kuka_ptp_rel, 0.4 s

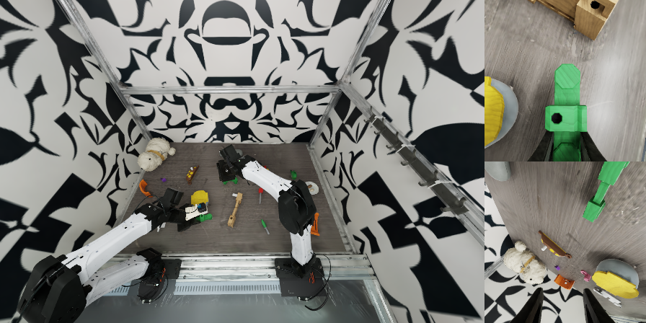R joints 38 115 97 -34 -10 112, 396 52 152, 36 52 -77, -83 -20 -52, 40. L joints -24 65 34 -35 24 46, 185 148 70, 14 -51 -85, -96 -28 1, 22. Camera -54 -57 801, 63 -1 -78, -1 -100 1

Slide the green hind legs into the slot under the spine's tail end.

R: GRIP(40.4)
L: PTP_REL {A1 7.29, A2 7.73, A3 5.30, A4 6.62, A5 7.41, A6 6.67}
L: GRIP(0.0)
